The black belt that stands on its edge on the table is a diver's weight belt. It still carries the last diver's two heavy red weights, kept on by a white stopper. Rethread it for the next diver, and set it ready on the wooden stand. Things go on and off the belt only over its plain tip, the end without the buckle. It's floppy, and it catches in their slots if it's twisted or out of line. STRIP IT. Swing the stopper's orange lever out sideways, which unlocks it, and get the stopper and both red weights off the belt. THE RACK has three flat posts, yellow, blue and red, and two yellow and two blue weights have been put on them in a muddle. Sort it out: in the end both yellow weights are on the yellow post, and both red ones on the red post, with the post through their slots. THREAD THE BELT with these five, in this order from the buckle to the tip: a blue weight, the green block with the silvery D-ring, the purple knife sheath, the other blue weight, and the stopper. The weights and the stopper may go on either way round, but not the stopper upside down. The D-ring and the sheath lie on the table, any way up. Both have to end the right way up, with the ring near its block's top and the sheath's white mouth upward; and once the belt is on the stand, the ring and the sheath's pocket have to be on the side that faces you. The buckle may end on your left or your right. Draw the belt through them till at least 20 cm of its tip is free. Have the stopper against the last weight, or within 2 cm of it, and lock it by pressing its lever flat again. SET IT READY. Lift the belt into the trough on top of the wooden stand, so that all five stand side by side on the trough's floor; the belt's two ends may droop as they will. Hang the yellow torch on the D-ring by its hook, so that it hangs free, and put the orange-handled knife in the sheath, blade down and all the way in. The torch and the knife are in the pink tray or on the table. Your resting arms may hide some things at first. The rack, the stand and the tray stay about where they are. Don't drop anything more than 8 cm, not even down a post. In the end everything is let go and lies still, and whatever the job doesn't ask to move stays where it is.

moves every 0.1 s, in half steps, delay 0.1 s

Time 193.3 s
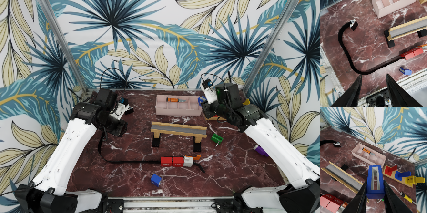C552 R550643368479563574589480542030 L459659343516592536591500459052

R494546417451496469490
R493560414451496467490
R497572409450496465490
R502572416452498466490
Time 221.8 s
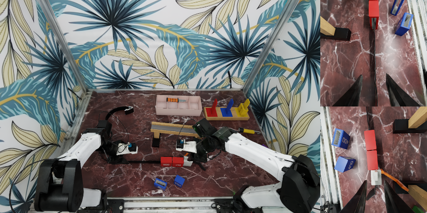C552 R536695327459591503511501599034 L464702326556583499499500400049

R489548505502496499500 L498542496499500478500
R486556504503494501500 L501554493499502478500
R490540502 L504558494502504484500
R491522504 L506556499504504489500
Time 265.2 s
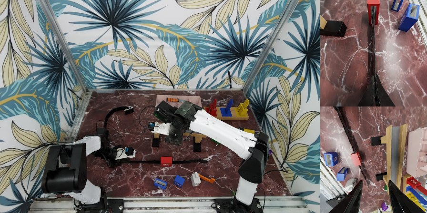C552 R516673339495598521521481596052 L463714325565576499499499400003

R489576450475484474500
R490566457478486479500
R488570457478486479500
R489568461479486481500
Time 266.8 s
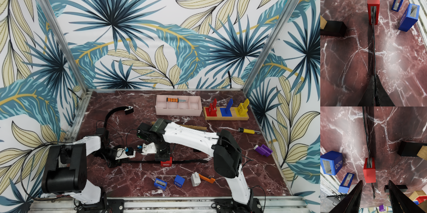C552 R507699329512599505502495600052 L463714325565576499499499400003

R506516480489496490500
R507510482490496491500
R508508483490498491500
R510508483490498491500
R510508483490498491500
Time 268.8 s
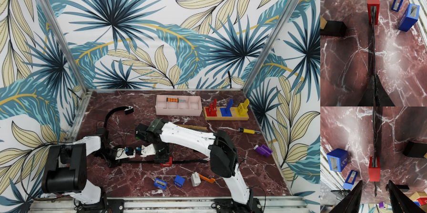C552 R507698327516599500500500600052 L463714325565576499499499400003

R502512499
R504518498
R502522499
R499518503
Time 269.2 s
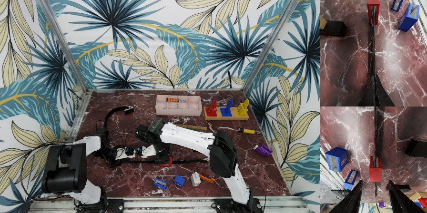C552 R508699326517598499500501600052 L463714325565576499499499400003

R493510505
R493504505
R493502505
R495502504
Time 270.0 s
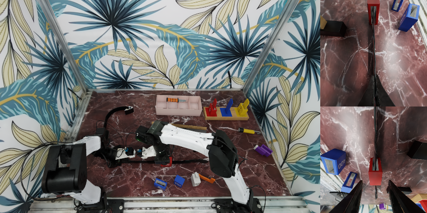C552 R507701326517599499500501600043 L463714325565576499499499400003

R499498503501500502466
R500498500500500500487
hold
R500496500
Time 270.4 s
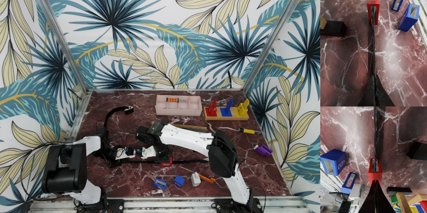C552 R507702326516599499500501600000 L463714325565576499499499400003

R501496502
hold
hold
hold
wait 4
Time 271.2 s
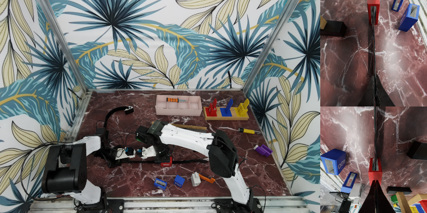C552 R507701326516599499500501600000 L463714325565576499499499400003

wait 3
L491500500
L485500500
R503490501503500501500 L478500499
R505480502 L474500501
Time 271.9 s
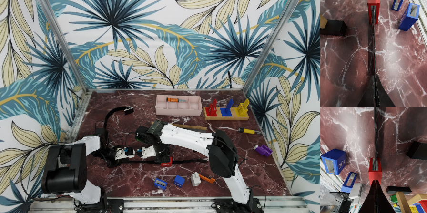C552 R507701326517599499500501600000 L462714325566575499500499400003

R519478503503500503500 L472498501
R531476502 L472498501
R544480500 L472498501
R550488504 L471498500
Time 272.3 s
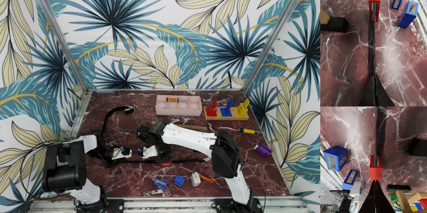C552 R511698326516599499500501600000 L458713325566575500501499400003

R549498507 L471500500
R547502508 L471500498
R544502507 L472500497
R543500507505498502500 L471498498
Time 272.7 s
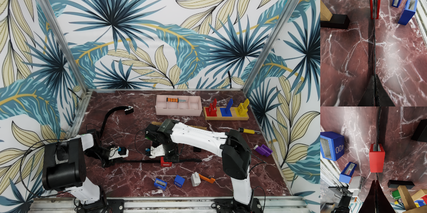C552 R518698326517599499500501600000 L455713326566575500501500400003

R543500507505498502500 L471498498
R544500507 L470498496
R546502506 L473500492
R548502505 L473498492
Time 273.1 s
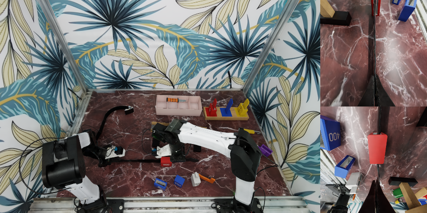C552 R525698326516599499500501600000 L451713326566575501501501400003

R546502506 L481498491496504502497
R547502508 L488498492
R547504508 L494500492
R548504505 L495500493
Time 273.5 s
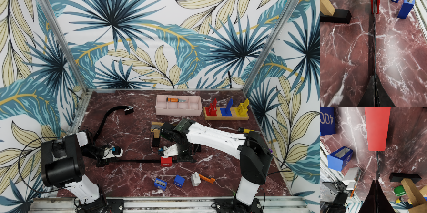C552 R532697326516599499500501600000 L448713326566575501500501400003

R548504505 L495500493
R548504505 L495500493
R548504505 L495500493
R550506504 L498500495
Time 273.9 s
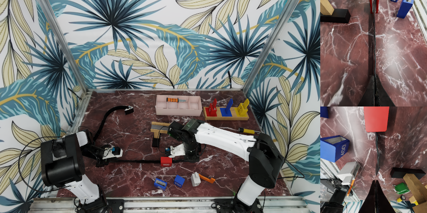C552 R540697326515599499501501600000 L448713326566575500499501400003

R550506504 L498500496
R550506504
R549506502
R549506502
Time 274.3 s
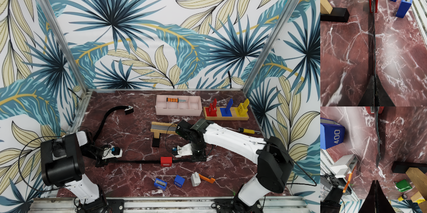C552 R548697326515599499501501600000 L448713325566576499499500400003

R549506502
R549508502
R549508502
R549508502
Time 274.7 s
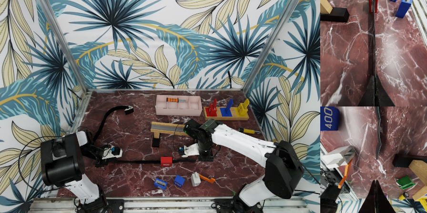C552 R556697327514599499501500600000 L448713325566575499499499400003

R534496503
R520486500
R510480498
R508482499
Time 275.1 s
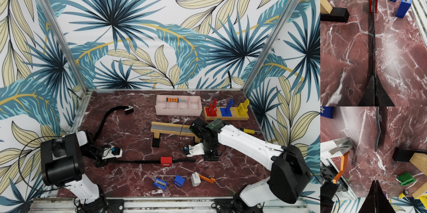C552 R560696327515599500500500600000 L448713325566575499499499400003

R504480500
R506480499
R506478499
R506478499
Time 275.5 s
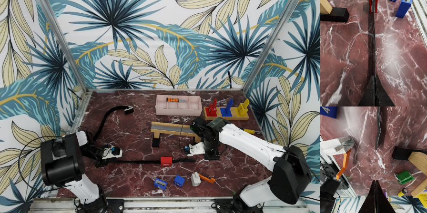C552 R560693327515599500499500600000 L448713325566575499499499400003

R506480499
R505486498
R505492498
R506494499
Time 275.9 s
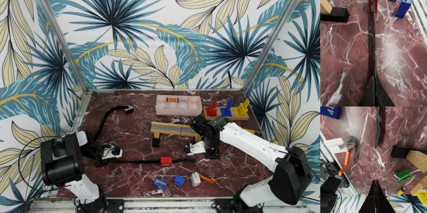C552 R560691327515599500499500600000 L448713325566575499499499400003

R504496500
R504496500
R503496501
R503496501
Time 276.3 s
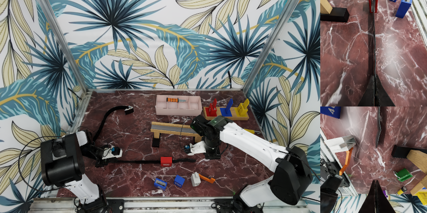C552 R560691327515599500499500600000 L448713325566575499499499400003

hold
hold
hold
R474502501501502497540
R445502500499502498540
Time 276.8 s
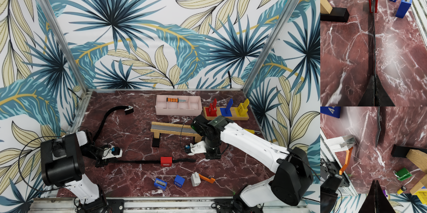C552 R560691327515599501499499600007 L448713325566575499499499400003

R419506499499502498538
R409514496497506497514
R419516494497508497507
R419514494495510498500
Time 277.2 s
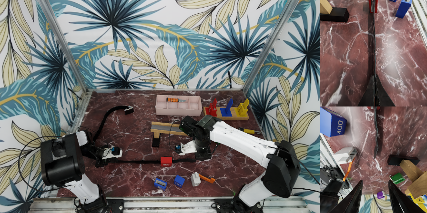C552 R546690328516599503496497600052 L448713325566575499499499400003

R416514493495510498500
R417516491495510498500
R416520489494510496500
R417522486492510497500
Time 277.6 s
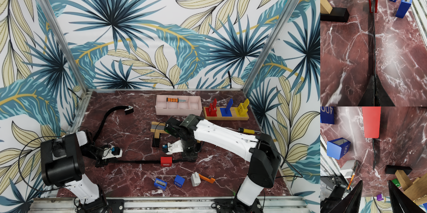C552 R534690328516599504497497600052 L448713325566575499499499400003

R421524489492510497500
R426534487494508496500
R437540486493508494500
R446544487493506494500
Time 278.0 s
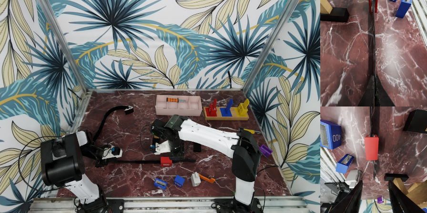C552 R521692328516599503499497600052 L448713325566575499499499400003

R456542489493506494500
R467534490494506496500
R472532491495506498500
R475530489495504498500
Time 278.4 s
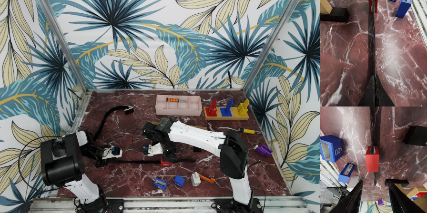C552 R514696328517599502500498600052 L448713325566575499499499400003

R477532488494504496500
R476532491494504496500
R478532490494504496500
R480532489494504496500
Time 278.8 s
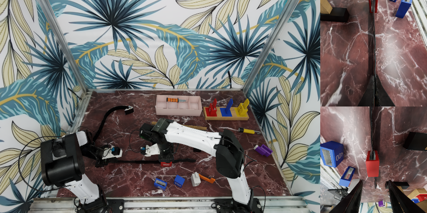C552 R511698328517599502501498600052 L448713325566575499499499400003

R482532488494502496500
R486528489494502496500
R491526489495502498500
R493522490495502498500
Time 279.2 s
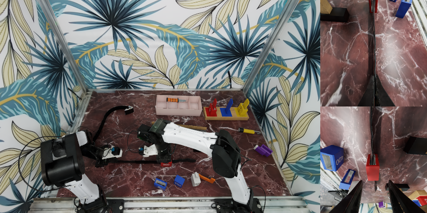C552 R509699328517599502500498600052 L448713325566575499499499400003

R493522490495502498500
R493522490495502498500
R494522492497502497500
R494520492
R496514495
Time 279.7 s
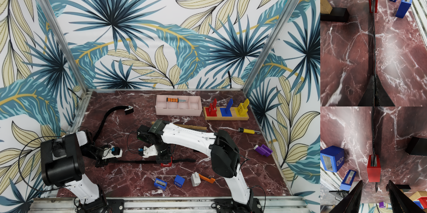C552 R509701327518598500501500600052 L448713325566575499499499400003

R497508497
hold
hold
hold
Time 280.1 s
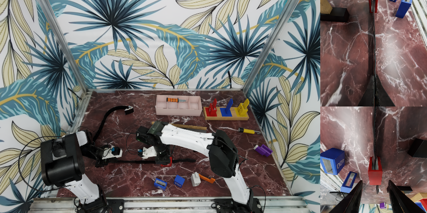C552 R508701326518598500501500600052 L448713325566575499499499400003

hold
R507526501
R510552502500500500500
R514568502
R510568507
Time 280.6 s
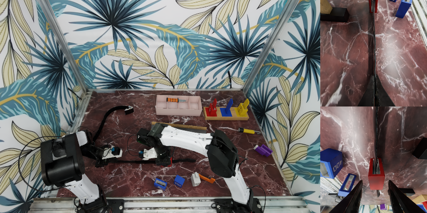C552 R510708325520598499501501600052 L448713325566575499499499400003

R500544509504498505500
R494522511504498505500
R494506511502498505500
R498502510
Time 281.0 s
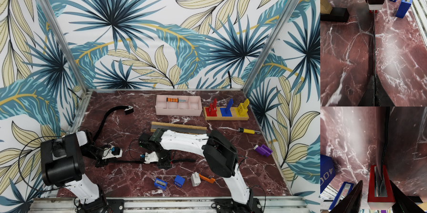C552 R510713325518598500502500600052 L448713325566575499499499400003

R501500508
R505500507
R506500504500498500460
R505500502500500500460
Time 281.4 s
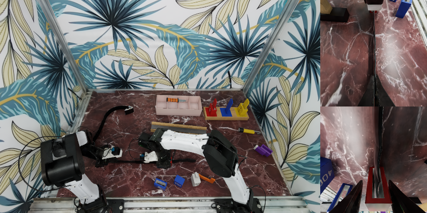C552 R510713326517599500501500600043 L448713325566575499499499400003

R503498501500500500467
R502498499500500500472
R502498499500500500472
R502498499500500500472
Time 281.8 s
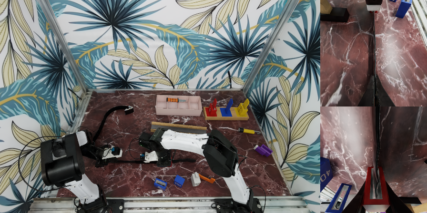C552 R510713326517599500501499600030 L448713325566575499499499400003

R505486502
R508474503503500501490
R525474502
R541474504
R556474504
R557474505
R555474506
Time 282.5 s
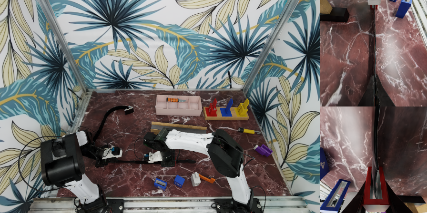C552 R517713326518598499501501600030 L448713325566575499499499400003

R552474508505498502490
R552474508505498502490
R552476508505498502490
R552476510508498503490
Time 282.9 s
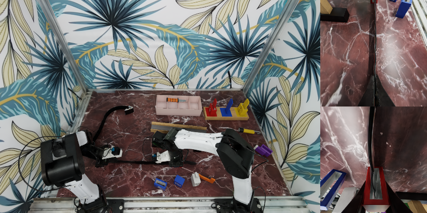C552 R525713325518598498501502600030 L448713325566575499499499400003

R551476511508498503490
R551476511507498501490
R550476513507498501490
R550476513508498503490
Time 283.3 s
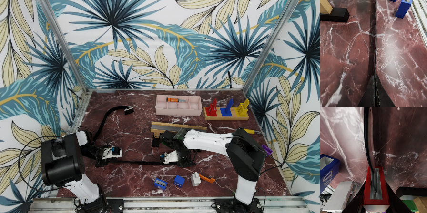C552 R534713325518598498502502600030 L448713325566575499499499400003

R551476512508498503490
R551476512507498501490
R550478513509498500490
R548478514509496500490
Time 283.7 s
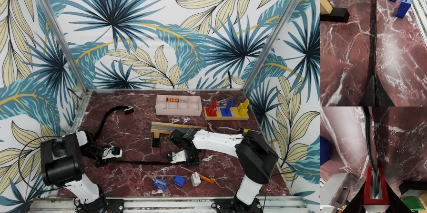C552 R544713325517598497502503600030 L448713325566575499499499400003

R548478514510496502490
R550478513509496500490
R550478515509496500490
R548472514509496500490
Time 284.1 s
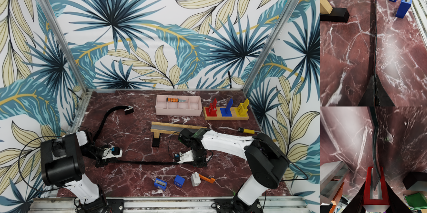C552 R553713325517598497503502600030 L448713325566575499499499400003

R544468516509496500490
R531468515509496500490
R516446512509496500490
R507426510506496499490
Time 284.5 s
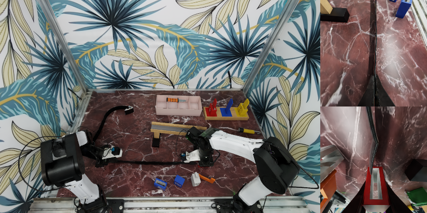C552 R559712326516599498502501600030 L448713325566575499499499400003

R503432507506498499490
R499442513509498500490
R500460511509500500490
R502468510506500499490
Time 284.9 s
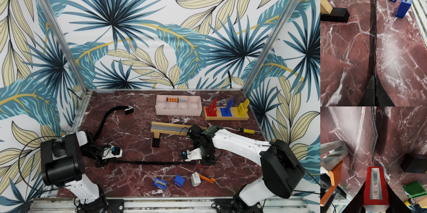C552 R559707325516599498501502600030 L448713325566575499499499400003

R500468511506500499490
R498468514509500500490
R498472514509500500490
R499480512507500501490
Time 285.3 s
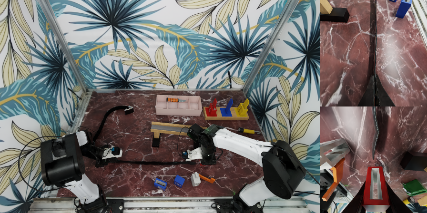C552 R560705326517599499501501600030 L448713325566575499499499400003

R500490504
hold
hold
hold
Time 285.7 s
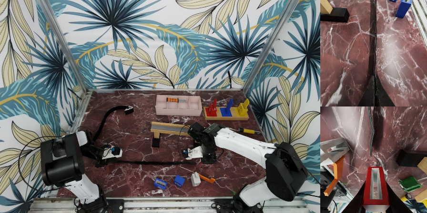C552 R560703326517599501501499600030 L448713325566575499499499400003

R497500503
R497500503
R497500503
R497502503
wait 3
R500472511504504505490 L500500500500500500533
R504444518508508509490 L500500500500500500533
R505444515508508508490 L500500500500500500523
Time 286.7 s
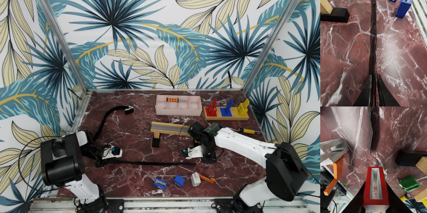C552 R559701328516599502502498600030 L448713325566575499499499400023

R507432512508510509490
R512430508506510508490
R516420511507512510490
R510440507504510509490
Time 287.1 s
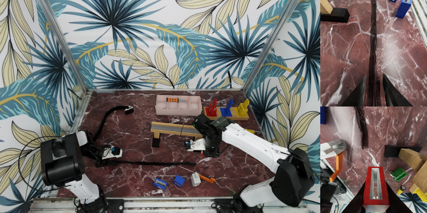C552 R561689333510599509508490599030 L448713325566575499499499400035

R507438506506510513490
R508436508506510513490
R508420514509512516490
R502436514510510513490
